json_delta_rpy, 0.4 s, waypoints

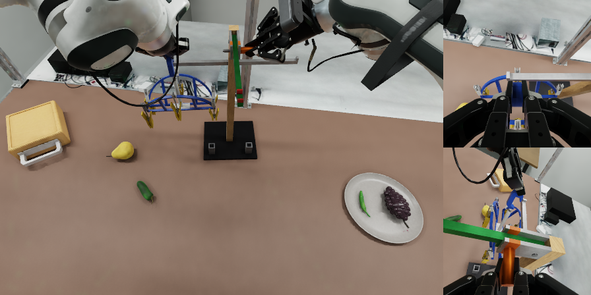R 701 -8 482, 17 74 -65, 89 16 42, 17. L 700 213 447, 63 11 -77, 17 -99 0, 14. Camera 147 -15 839, 56 9 -82, 15 -99 0

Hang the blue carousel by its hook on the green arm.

{"right": {"position": {"x": -1.8, "y": -14.9, "z": 6.4}, "rotation": {"roll": 0.4, "pitch": -0.2, "yaw": -0.7}, "grip": 0.42}, "left": {"position": {"x": -15.5, "y": 63.2, "z": 3.1}, "rotation": {"roll": 0.2, "pitch": 0.1, "yaw": -0.4}, "grip": 0.00}}
